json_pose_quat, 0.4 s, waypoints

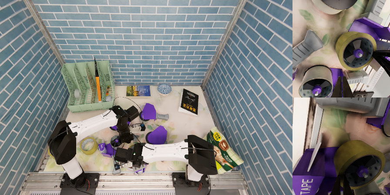R 92 -3 68, 24 8 -97, 91 34 25, 5. L 181 43 107, -20 -16 -97, -91 -32 24, 3. Camera -124 -48 880, 64 -1 -77, -1 -100 1
{"right": {"position": [0.092, -0.003, 0.068], "rotation": [0.075, 0.567, 0.814, 0.100], "gripper": 0.005}, "left": {"position": [0.181, 0.043, 0.107], "rotation": [0.122, 0.813, -0.568, -0.039], "gripper": 0.003}}

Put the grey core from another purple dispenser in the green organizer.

{"right": {"position": [0.104, 0.050, 0.122], "rotation": [0.140, 0.621, 0.754, 0.166], "gripper": 0.000}, "left": {"position": [0.193, 0.121, 0.122], "rotation": [0.181, 0.774, -0.586, 0.157], "gripper": 0.065}}
